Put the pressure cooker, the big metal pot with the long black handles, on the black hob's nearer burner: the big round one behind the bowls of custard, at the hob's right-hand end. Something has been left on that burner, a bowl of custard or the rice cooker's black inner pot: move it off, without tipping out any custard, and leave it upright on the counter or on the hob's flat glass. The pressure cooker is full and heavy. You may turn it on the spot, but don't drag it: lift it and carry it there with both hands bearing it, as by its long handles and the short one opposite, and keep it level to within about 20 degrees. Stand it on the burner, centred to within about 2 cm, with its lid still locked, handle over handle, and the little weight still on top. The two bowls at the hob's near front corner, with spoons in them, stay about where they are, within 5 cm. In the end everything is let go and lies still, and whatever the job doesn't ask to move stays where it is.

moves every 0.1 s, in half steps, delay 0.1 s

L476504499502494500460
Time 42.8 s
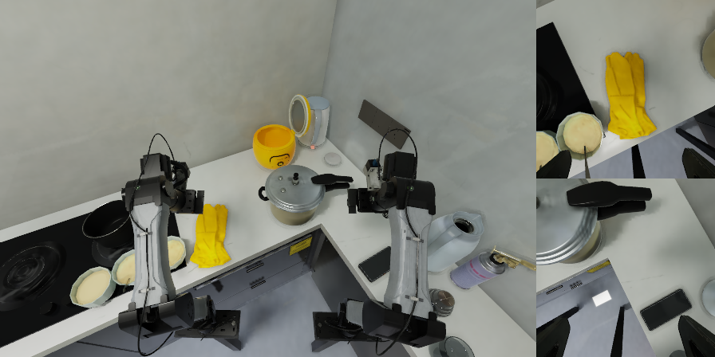C549 R569645351501586551600501497093 L432647354500588547600502497092

L452510499502490500460
L430514498504486500477
L422516498504488502495
L426516500504490502500
L428516502504492500500
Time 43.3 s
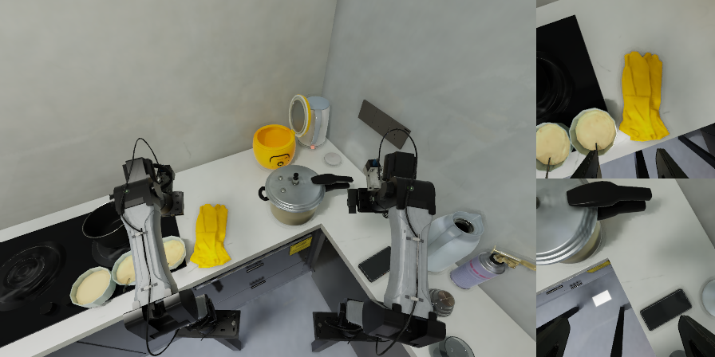C549 R569645351501586551600501497093 L419649354493588547599503510049

L424518502504490500500
L424520502506490500500
L424520502506490500500
L424520500506490498500
L424520502504490498500
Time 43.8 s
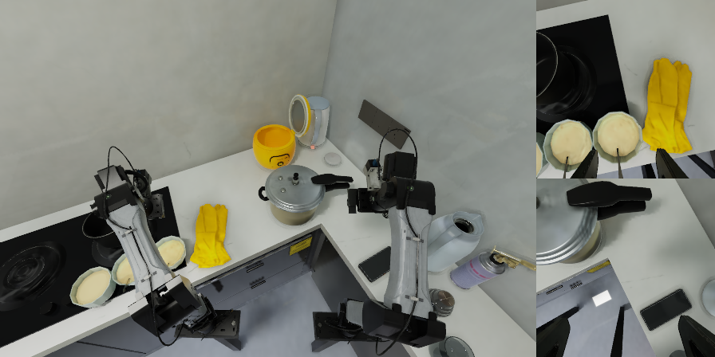C549 R569645351501586551600501497093 L402652353485586549597504523049

L422522502504490498500
L420520502506490500500
L422516502506490500500
L422516502506488500500
L418514503506488502500
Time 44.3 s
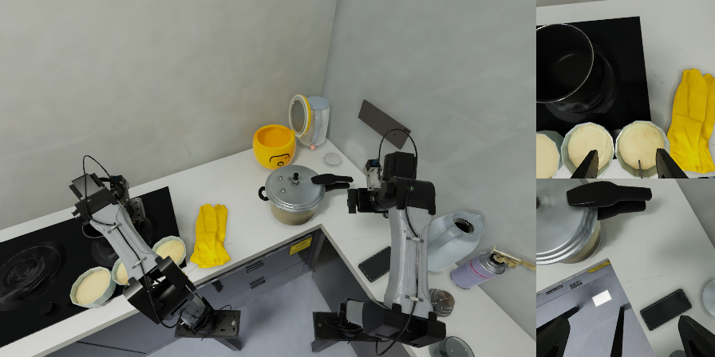C549 R569645351501586551600501497093 L384657353480586548594503535049

L416508503508488504500
L416502503510488503500
L414498505510486503500
L414496505510486503500
L412498505510484503500
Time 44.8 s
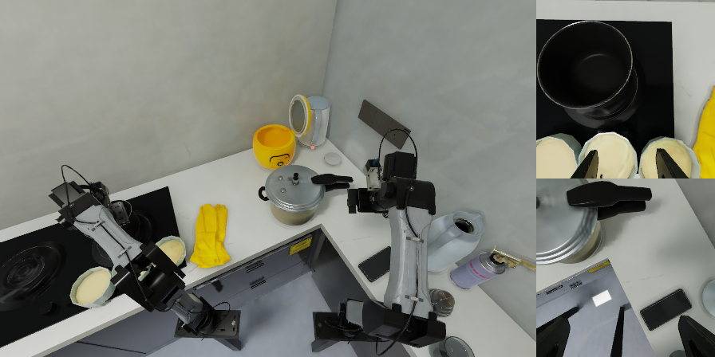C549 R569645351501586551600501497093 L367662353474585546589503546049

L410500503510484503500
L412500503510482503500
L410500503510482503500
L408500501510482503500
L408500499510480503500
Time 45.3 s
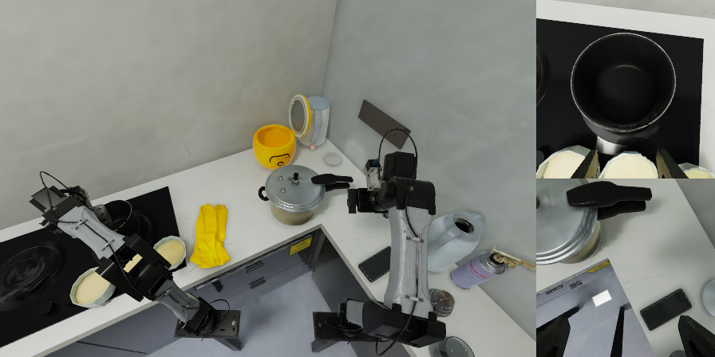C549 R569645351501586551600501497093 L350665353468583545583502556049

L408506499510480503500
L410508501508478504500
L416510499508480504500
L436504498506484504500
L452510499506484504500
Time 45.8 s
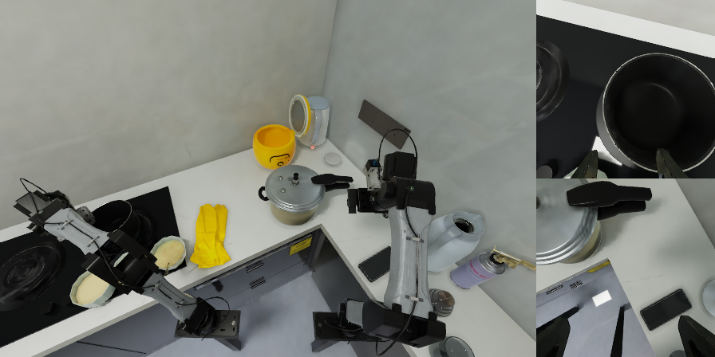C549 R569645351501586551600501497093 L334670354462581544576500565049

L460512502506484506500
L466518502504486504500
L476532499502488498500
L482540499500490496500
L484538499500490496500
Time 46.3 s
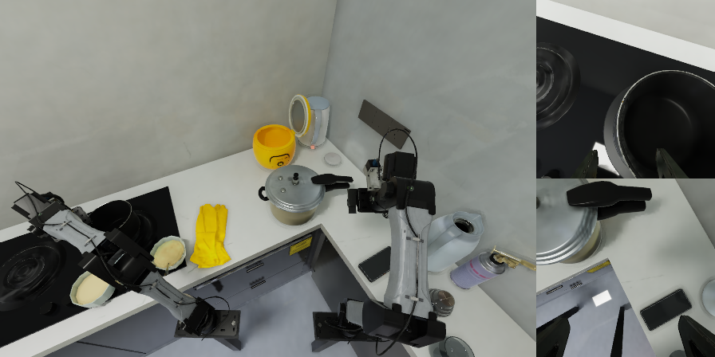C549 R569645351501586551600501497093 L327671355455578543571501571049

L486532499500492496500
L488530501500492496500
L488530503500492498500
L488528503500494498500
L492524500
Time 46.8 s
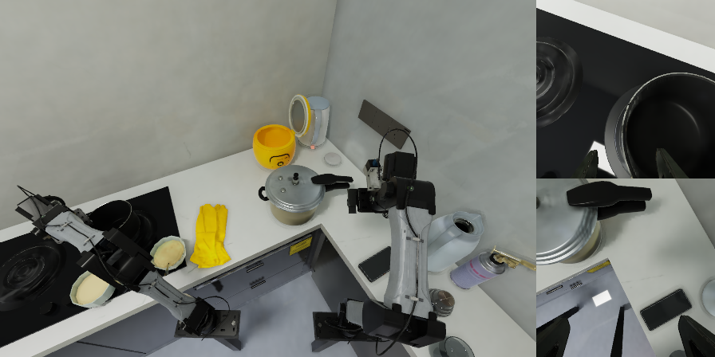C549 R569645351501586551600501497093 L325675354453578542567500574049

L494520498
L496516500
L496516500
L498516500
L498516500
L498514500
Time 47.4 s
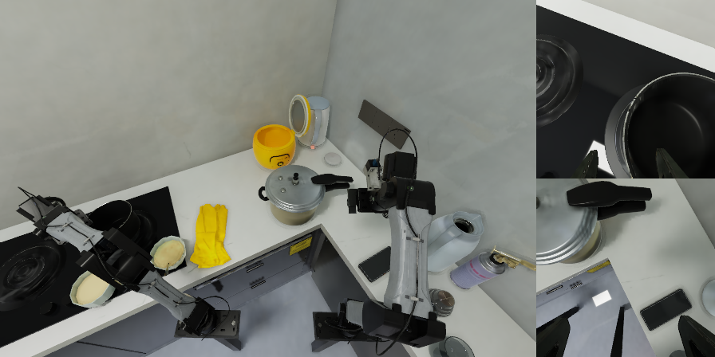C549 R569645351501586551600501497093 L324676354453578541566500575049

L498508502
hold
hold
hold
hold
L494518506500500500489
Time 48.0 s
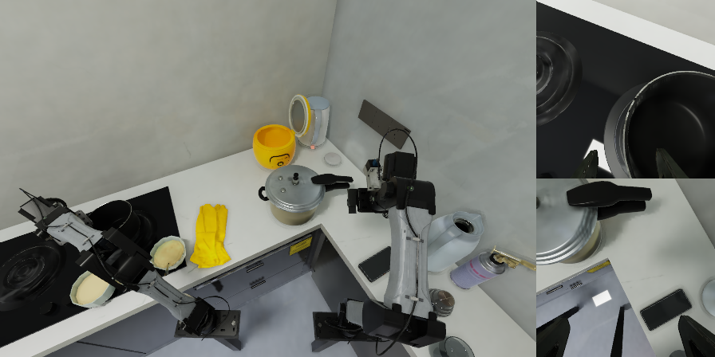C549 R569645351501586551600501497093 L324678354454579541566500575049

L489538511500500500489
L492538508500500498495
L496544508
L495534510
L495532510
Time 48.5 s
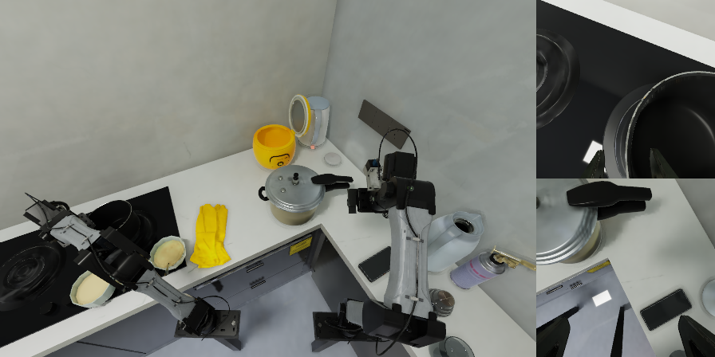C549 R569645351501586551600501497093 L322683356453579541566500576038

L499530510
L501526510
L501520510
L501518510
L501520510
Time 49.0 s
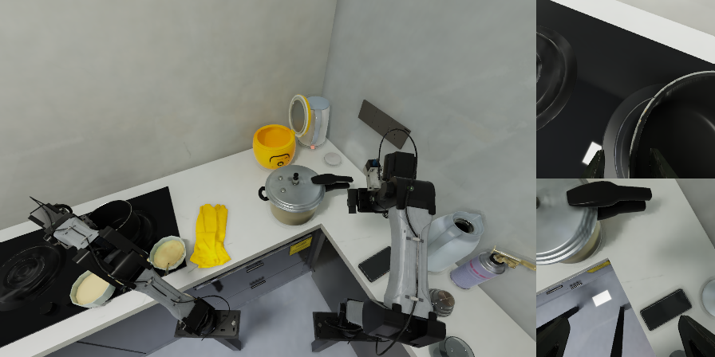C549 R569645351501586551600501497093 L320688357453578541565500576038

L501520510
L503520510
L505514510
L504508508
L504504508
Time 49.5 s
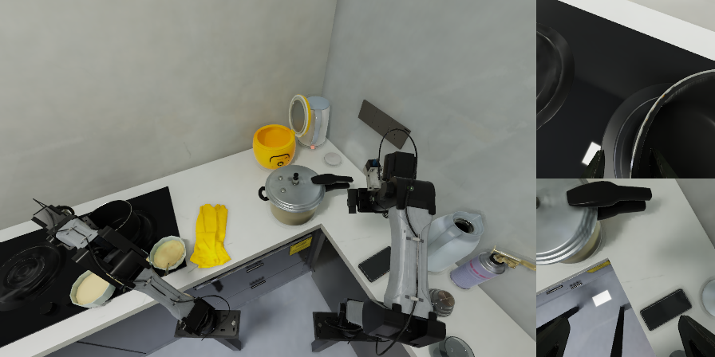C549 R569645351501586551600501497093 L319692357453578541565500576038

L504502508
L504502508
L504502508
L504502506
hold
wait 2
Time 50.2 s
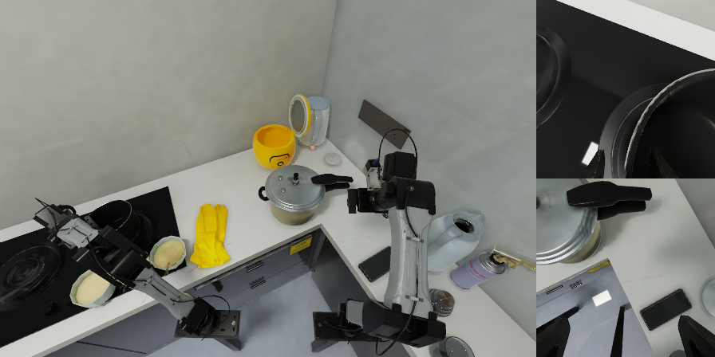C549 R569645351501586551600501497093 L320692358454579541566500575038

hold
L500500500500500500462
L500500500500500500462
L500500500500500500486
L500502498498500500491
L500502498498500500491
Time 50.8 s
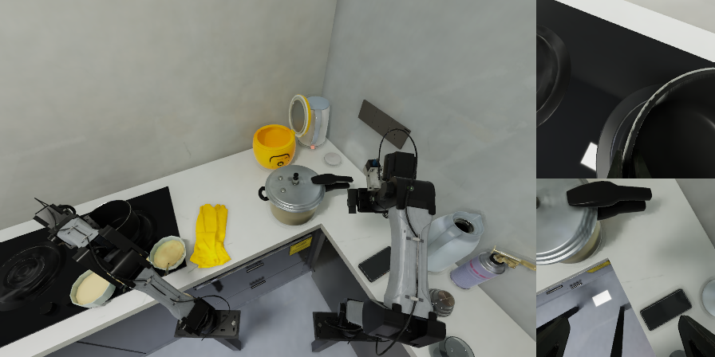C549 R569645351501586551600501497093 L320692358454578541565499576010

L500502498498500500491
L502480498
L500456498
L506422508
L505392520502502506492
L515402547507506510492
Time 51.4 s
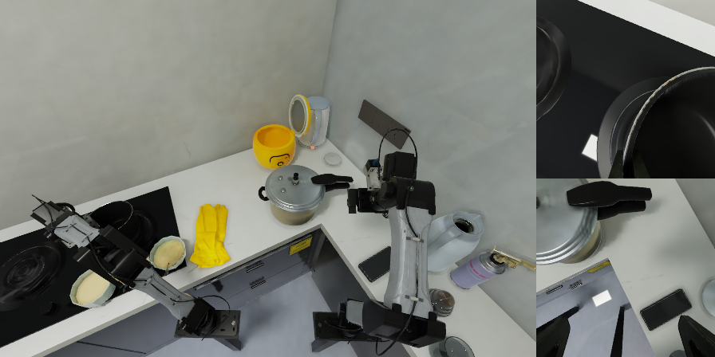C549 R569645351501586551600501497093 L322689357458583537565499576008

L526408573515508515492
L541428582515510513492
L551440581515508511492
L550444575517506509492
L552446571517504509492
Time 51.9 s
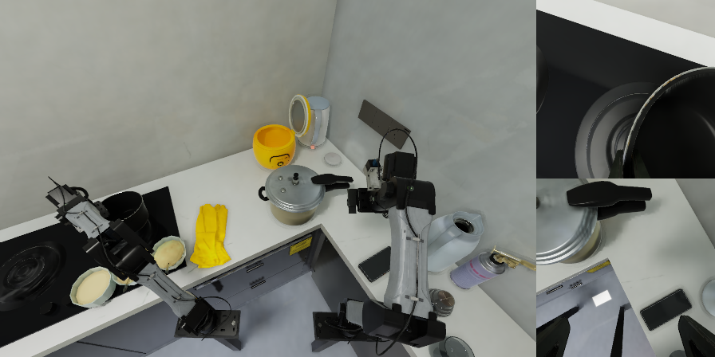C549 R569645351501586551600501497093 L330686370459582539571502571008

L535436548517500509492
L535430548519500511492
L537428554519500511492
L546430564519502511492
L537424552519502509492
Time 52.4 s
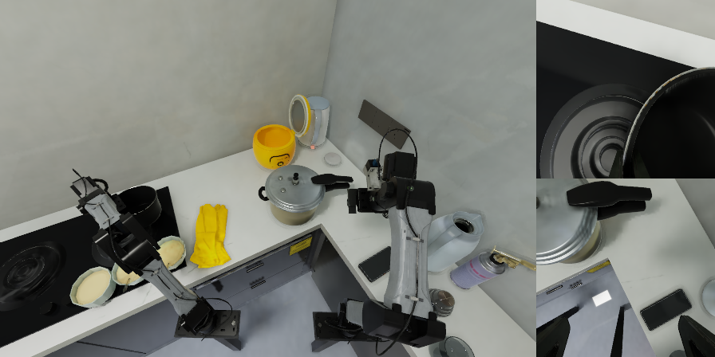C549 R569645351501586551600501497093 L339689381460582540573503568008

L539428554519502509492
L539432556519502509492
L542436564519502509492
L533438552518502507492
L535442556518502505492
